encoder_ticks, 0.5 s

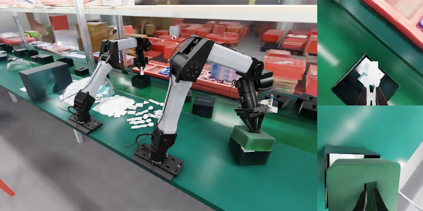R joints -38 105 85 -66 31 0, 224 -516 131, -28 -44 -85, -56 -65 52, 13. L joints 2 143 140 -64 -16 -35, 570 300 113, 37 29 -88, 65 -76 3, 14. Camera -393 -500 545, 71 48 -52, 55 -83 -1
1620,3245,3011,1294,2406,2053,13,2075,3675,3641,1322,1870,1645,14

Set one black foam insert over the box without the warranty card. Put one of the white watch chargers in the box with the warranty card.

1623,3236,3005,1285,2432,2055,19,2080,3707,3672,1297,1868,1641,0
